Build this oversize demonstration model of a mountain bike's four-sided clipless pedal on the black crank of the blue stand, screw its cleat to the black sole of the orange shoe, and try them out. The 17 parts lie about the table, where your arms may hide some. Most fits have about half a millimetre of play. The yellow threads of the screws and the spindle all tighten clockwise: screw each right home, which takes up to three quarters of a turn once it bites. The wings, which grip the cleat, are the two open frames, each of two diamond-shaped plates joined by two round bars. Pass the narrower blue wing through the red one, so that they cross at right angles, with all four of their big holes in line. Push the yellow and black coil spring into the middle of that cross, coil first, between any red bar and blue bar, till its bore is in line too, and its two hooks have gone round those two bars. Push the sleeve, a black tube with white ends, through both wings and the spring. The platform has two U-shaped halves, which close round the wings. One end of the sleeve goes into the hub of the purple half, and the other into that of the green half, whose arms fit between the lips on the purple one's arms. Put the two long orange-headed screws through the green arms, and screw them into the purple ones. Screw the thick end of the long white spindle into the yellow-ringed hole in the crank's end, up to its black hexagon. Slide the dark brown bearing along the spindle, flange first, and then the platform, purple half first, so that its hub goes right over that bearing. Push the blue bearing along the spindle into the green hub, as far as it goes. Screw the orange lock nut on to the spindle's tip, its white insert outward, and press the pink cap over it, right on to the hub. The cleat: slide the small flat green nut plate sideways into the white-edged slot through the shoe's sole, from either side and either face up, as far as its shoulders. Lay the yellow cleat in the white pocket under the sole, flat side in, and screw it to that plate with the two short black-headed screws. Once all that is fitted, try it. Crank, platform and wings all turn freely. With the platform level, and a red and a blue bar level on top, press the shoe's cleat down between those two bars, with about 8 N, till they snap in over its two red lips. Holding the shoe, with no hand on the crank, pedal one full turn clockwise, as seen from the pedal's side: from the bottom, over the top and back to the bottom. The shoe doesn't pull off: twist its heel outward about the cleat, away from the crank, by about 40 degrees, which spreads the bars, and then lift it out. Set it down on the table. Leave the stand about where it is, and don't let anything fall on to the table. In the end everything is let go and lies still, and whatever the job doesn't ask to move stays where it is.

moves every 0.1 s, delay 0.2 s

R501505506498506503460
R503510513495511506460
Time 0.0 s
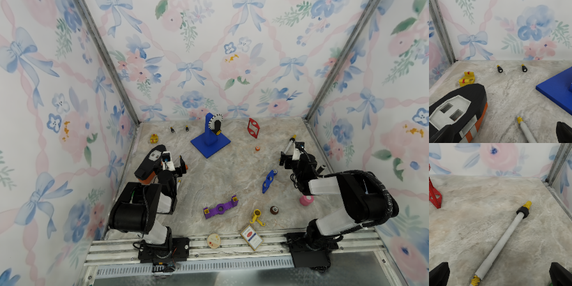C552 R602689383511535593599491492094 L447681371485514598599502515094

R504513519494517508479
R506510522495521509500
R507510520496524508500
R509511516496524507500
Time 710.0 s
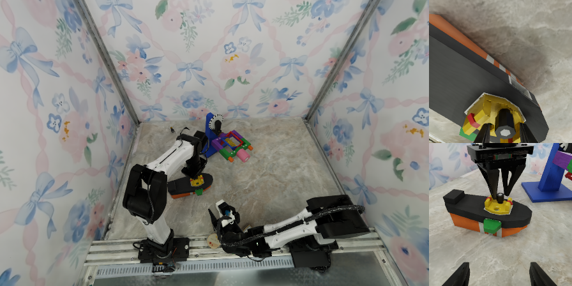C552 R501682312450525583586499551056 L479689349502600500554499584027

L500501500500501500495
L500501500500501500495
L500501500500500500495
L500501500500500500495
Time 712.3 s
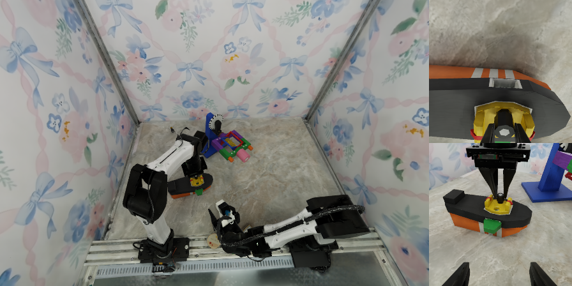C552 R501682312450525583586499551056 L479689349501600500596499526018

L500503500500580502500
L500503500500581502500
L500503500500581502500
L500503500500581502500
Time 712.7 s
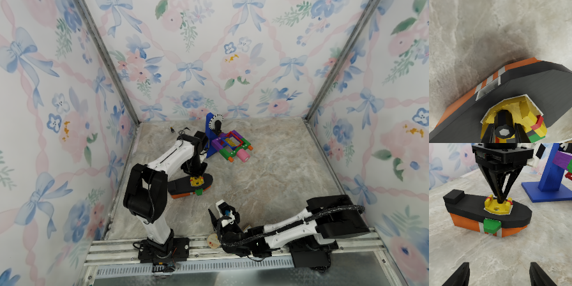C552 R501682312450525583586499551056 L479689349501600499589499454018

L500503500500581502500
L501503500500580502500
L501503500500580501500
L501503500500580501500
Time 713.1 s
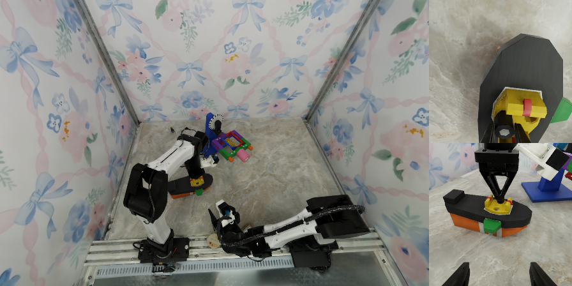C552 R501682312450525583586499551056 L478689349500600499532499405018

L501503500500581501500
L501503499500581501500
L501503499500559501500
L501502499500537501500
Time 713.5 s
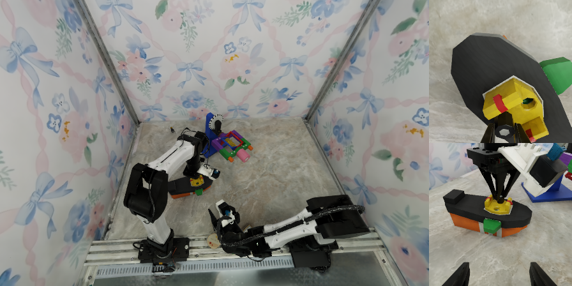C552 R501682312450525583586499551056 L478690350500600500459499409018

L501502499500520500500
L501502499500511500500
L501502499499506500500
L501502498499504500500
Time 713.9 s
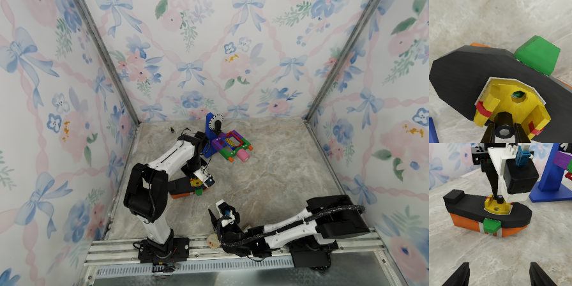C552 R501682312450525583586499551056 L478690350500600500428499431018

L501502499
L501502499
L501502499
L501502499
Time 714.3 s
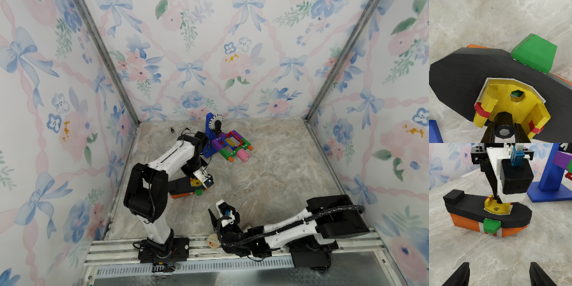C552 R501682312450525583586499551056 L478690350500600500425500434018

L501502499
L501502499
L500502499
L500502499500499500514
L501502499500499500507
hold
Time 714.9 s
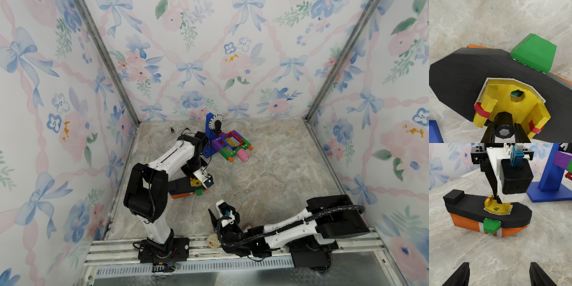C552 R501682312450525583586499551056 L478690350499600500425499434020

L501498498
L501497497
L501496497
L501497497
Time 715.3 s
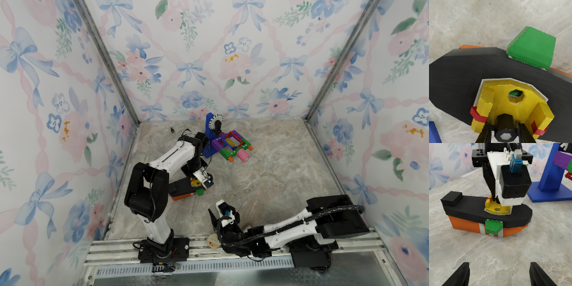C552 R501682312450525583586499551056 L477691350498600500424499435025

L501492497
L501487498
L501487498499477499500
L501487498499455498500
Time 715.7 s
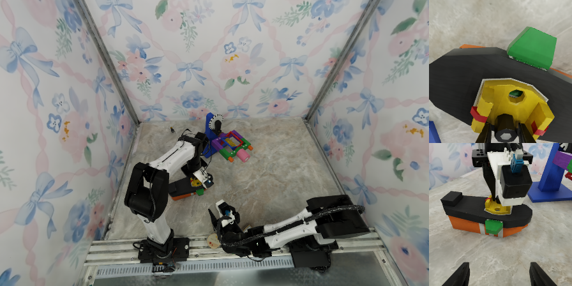C552 R501682312450525583586499551056 L477691350498600500425499434025

L501489499500437498500
L500491499500427498500
L500492500501423499500
L500492501501420499500
